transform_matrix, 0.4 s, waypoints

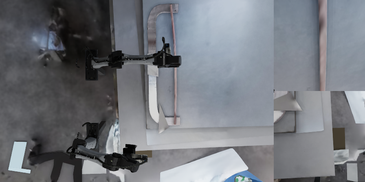R 279 -299 310, 48 1 -88, -2 -100 -2, 92. L 514 241 161, 36 1 -93, 93 1 36, 93. Camera 240 68 2000, 3 0 -100, 100 -2 3
right matrix: 0.879 -0.018 0.477 0.279 -0.025 -1.000 0.007 -0.299 0.477 -0.018 -0.879 0.310; gripper: 0.092
left matrix: -0.007 0.934 0.358 0.514 1.000 0.005 0.007 0.241 0.004 0.358 -0.934 0.161; gripper: 0.093

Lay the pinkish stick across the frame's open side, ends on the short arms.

right matrix: 0.878 -0.018 0.479 0.279 -0.024 -1.000 0.005 -0.299 0.478 -0.016 -0.878 0.310; gripper: 0.093
left matrix: -0.007 0.934 0.357 0.505 1.000 0.005 0.009 0.242 0.007 0.357 -0.934 0.171
